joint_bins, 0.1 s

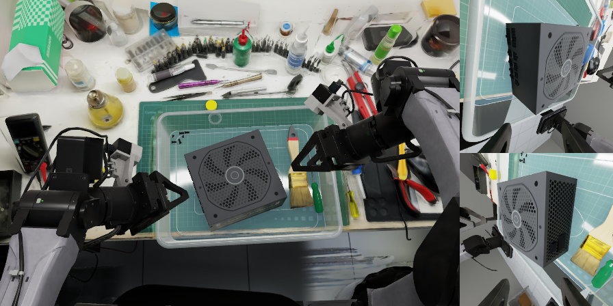R joints -5 100 75 -80 -45 -28, 270 -130 143, -13 72 -68, 22 -64 -73, 55. L joints -5 65 44 -51 41 -31, 211 108 136, 18 -66 -73, 27 -68 68, 54. Camera 63 12 812, 33 -1 -94, -3 -100 0

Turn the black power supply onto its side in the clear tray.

129 133 127 128 125 124 151 126 128 122 139 131 121 149
